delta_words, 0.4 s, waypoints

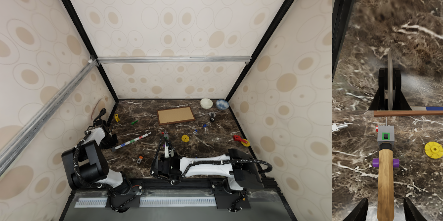R 15 702 214, -7 75 66, 99 0 11, 50. L -376 745 292, -10 99 6, 88 6 47, 20. Camera 799, 0 77 63, 100 0 0

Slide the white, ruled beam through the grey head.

R right 3 down 10 away 4 tipnear 1 tipright 1 open 1 L left 3 up 11 away 6 tipaway 2 tipleft 1 close 20
